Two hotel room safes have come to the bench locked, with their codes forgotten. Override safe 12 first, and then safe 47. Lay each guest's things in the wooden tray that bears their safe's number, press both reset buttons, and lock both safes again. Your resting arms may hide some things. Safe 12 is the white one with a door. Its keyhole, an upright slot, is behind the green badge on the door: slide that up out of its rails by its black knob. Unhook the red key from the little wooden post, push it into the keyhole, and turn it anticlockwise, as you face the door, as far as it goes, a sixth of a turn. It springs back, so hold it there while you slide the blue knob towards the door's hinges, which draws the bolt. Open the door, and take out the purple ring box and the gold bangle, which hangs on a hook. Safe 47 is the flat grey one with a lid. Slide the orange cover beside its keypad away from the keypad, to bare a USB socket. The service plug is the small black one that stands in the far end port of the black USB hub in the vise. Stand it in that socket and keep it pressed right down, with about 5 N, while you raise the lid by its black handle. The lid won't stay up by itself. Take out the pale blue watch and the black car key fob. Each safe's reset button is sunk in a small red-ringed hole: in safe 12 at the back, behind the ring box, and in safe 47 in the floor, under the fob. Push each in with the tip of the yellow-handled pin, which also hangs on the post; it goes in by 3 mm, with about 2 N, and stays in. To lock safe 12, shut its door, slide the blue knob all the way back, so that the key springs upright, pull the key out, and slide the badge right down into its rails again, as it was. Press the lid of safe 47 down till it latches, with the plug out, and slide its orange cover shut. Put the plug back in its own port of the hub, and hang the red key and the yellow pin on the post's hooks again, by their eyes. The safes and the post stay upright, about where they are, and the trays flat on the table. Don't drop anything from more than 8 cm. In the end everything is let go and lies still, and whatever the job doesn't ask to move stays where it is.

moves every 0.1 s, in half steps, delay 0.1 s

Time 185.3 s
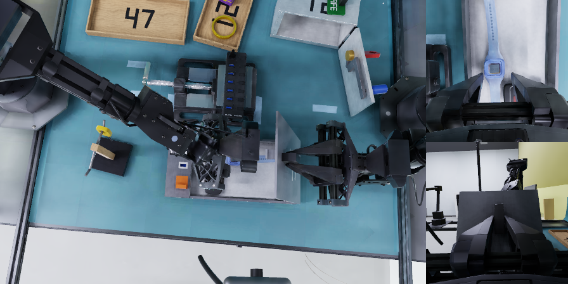C578 R534643273406466505505500600014 L511690279545589498495501400042

L519504507
L518506505
L518502505
L514498505
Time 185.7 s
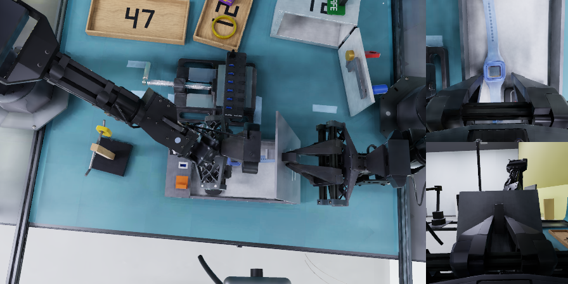C578 R534643273406466505505500600014 L512692279545589498494501400042

L511498507
L509498507
L511496507
L511496507
L507496507
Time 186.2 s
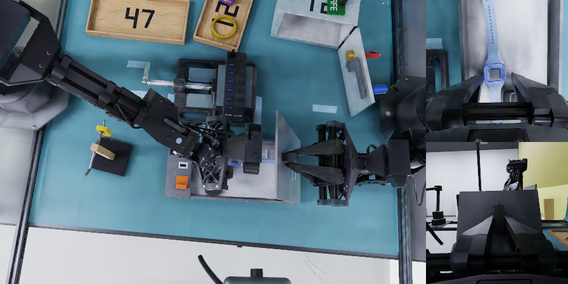C578 R534643273406466505505500600014 L513692279546589498494501400042

L507498507
L507498507
L504498506
hold
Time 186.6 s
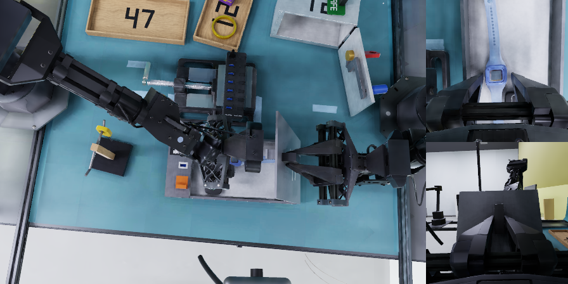C578 R534643273406466505505500600014 L513692280546589498495500400042

hold
L502498504
hold
L502498504
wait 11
L500498500500500502480
L502498500500500502480
L500498496500500500488
L497500492500502500490
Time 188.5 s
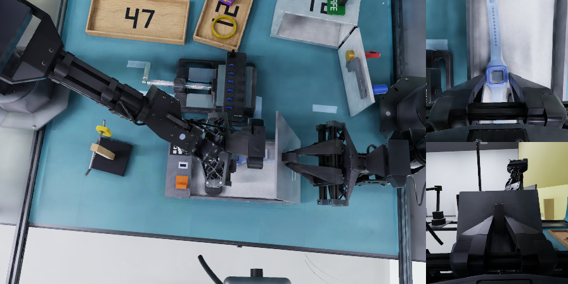C578 R534643273406466505505500600014 L514692281545589498496500400034

L497502492500502500490
L495502492500502500490
L497490492
L497478492
L497468492
L499454492
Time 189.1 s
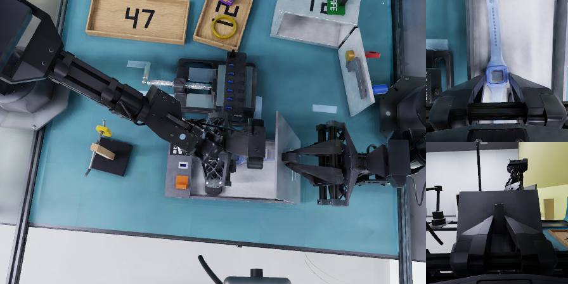C578 R534643273406466505505500600014 L514691281544590499496501400034

L503450490
L505448488
L495446490
L485438493
